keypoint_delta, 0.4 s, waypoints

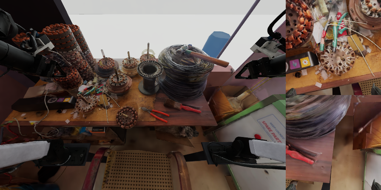R 441 278 304, -5 89 44, 99 0 11, 83. L -364 271 302, 10 90 42, 98 -3 -19, 83. Camera 554, 0 81 59, 100 0 0

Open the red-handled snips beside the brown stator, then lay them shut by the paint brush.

R461535480486488495451494525 L568517491512496469559495520
